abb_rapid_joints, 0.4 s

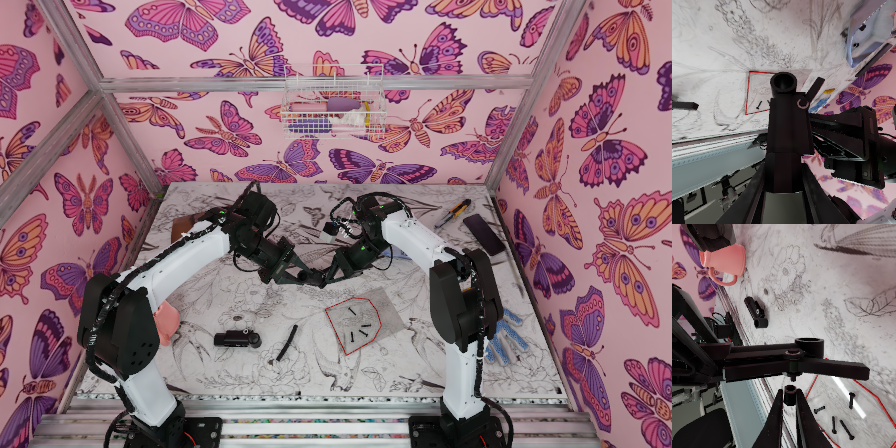R joints 24 113 92 -64 -45 -12, 313 -37 131, -24 68 -69, 51 -52 -68, 10. L joints -27 103 86 -56 43 -69, 298 28 172, -12 -71 -69, 62 -59 51, 30. Camera -116 -51 884, 62 0 -78, 0 -100 -1
T_ROB_R: MoveAbsJ [24.1,113.3,92.1,-63.6,-45.4,-12.1], vmax, fine, tool0;
T_ROB_R: g_MoveTo 9.8;
T_ROB_L: MoveAbsJ [-26.7,103.3,86.2,-55.8,43.0,-69.4], vmax, fine, tool0;
T_ROB_L: g_MoveTo 30.0;

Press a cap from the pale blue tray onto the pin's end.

T_ROB_R: MoveAbsJ [24.1,114.1,92.9,-63.2,-45.2,-12.0], vmax, fine, tool0;
T_ROB_R: g_MoveTo 0.0;
T_ROB_L: g_MoveTo 0.0;
